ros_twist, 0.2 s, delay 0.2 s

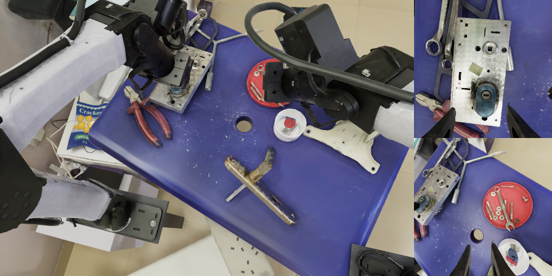R 309 25 156, 43 39 -81, 33 -91 -26, 22. L 315 239 105, 27 -3 -96, -14 -99 -1, 57. Camera 24 35 663, 28 17 -95, 22 -97 -10

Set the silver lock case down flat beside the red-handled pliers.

right_twist: {linear: {x: 0.000, y: 0.000, z: 0.000}, angular: {x: 0.00, y: 0.00, z: 0.00}}
right_gripper: {position: 0.022}
left_twist: {linear: {x: -0.001, y: -0.001, z: -0.003}, angular: {x: -0.02, y: 0.00, z: 0.03}}
left_gripper: {position: 0.058}
